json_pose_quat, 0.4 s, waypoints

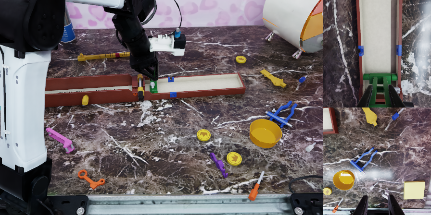R 253 -319 192, 20 1 -98, 0 -100 -1, 26. L 369 75 68, 4 -33 -94, -100 -7 -2, 21. Camera -219 45 540, 70 1 -72, 0 -100 -2
{"right": {"position": [0.253, -0.319, 0.192], "rotation": [0.006, -0.995, 0.001, -0.101], "gripper": 0.026}, "left": {"position": [0.369, 0.075, 0.068], "rotation": [0.109, 0.719, -0.675, 0.128], "gripper": 0.021}}

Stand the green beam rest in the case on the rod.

{"left": {"rotation": [0.112, 0.719, -0.673, 0.131], "gripper": 0.034}}
